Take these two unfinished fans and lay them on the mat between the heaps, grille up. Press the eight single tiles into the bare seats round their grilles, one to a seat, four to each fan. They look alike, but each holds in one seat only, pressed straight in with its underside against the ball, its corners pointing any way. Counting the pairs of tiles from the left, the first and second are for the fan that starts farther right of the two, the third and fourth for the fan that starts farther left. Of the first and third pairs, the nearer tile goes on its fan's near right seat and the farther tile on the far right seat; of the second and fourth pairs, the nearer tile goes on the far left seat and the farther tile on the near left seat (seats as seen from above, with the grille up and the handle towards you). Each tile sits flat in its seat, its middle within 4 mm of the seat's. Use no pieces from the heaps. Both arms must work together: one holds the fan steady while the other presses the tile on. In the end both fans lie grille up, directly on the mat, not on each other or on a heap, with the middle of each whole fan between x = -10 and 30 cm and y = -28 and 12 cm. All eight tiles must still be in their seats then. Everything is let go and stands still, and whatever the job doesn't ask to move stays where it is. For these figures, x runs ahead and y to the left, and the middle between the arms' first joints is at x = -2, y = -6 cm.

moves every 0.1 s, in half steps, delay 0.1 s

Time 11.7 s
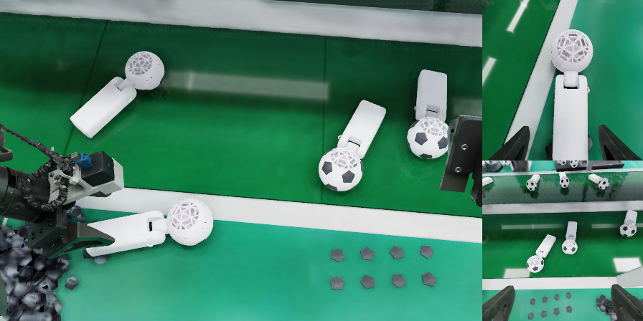C559 R560605322506556583599504490094 L453664328566573514518503402068

L506494497
L502496500
hold
hold
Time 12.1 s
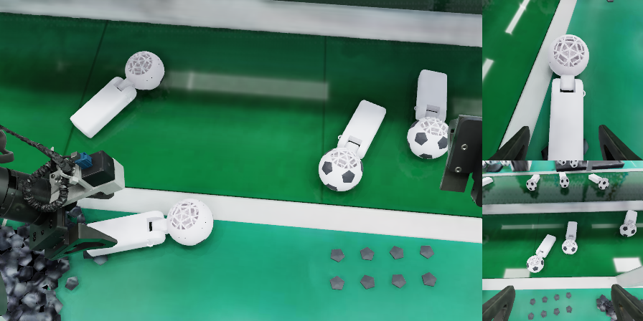C559 R560605322506556583599504490094 L454663327568572513518501402068

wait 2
L506520499502504502500
L510538499502506502500
L512548499502508502500
L505550510506504503500
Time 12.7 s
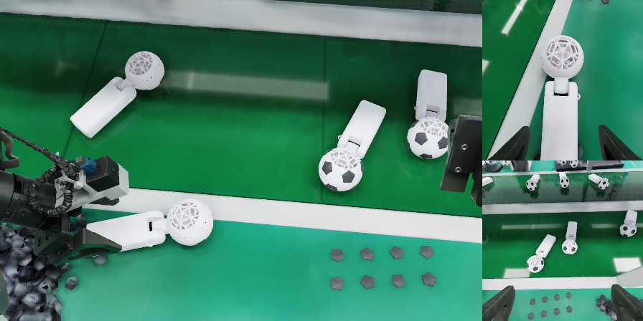C559 R560605322506556583599504490094 L456666324569571509516497401068

L500544518511502505500
L496538520513502505500
L496532522511500505500
L496526520511500505500
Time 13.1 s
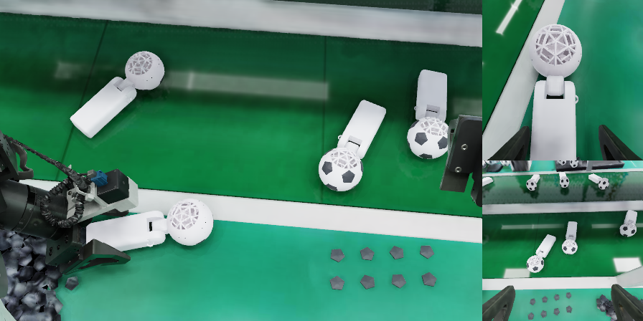C559 R560605322506556583599504490094 L457672324570571508515497401068

L496524520511500505500
L498524518509500505500
L498528518508498503500
L498526516506498503500
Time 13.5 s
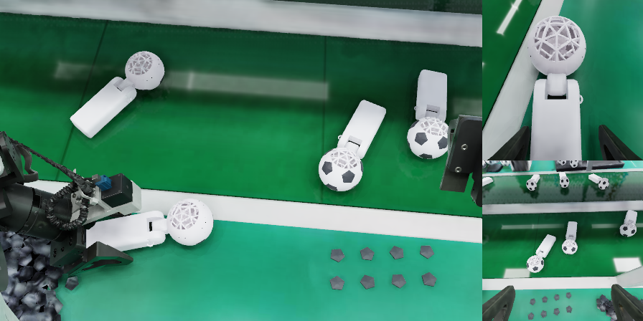C559 R560605322506556583599504490094 L458674325569572509514499401068

L496520517506498503500
L494512519509498505500
L494510517509498505500
L493508515506498503500
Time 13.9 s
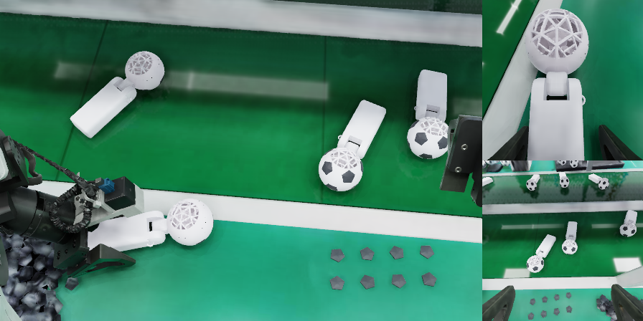C559 R560605322506556583599504490094 L458676325569572509514499401068

L495506513506498503500
L495504511
L497502506
hold
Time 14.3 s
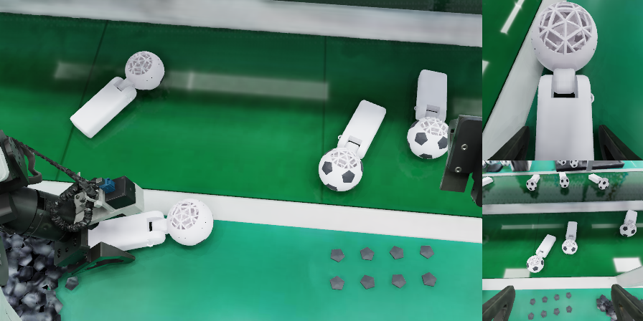C559 R560605322506556583599504490094 L457676327568572512515502401068

hold
hold
hold
L500500498498500500460
L500500498498500500460
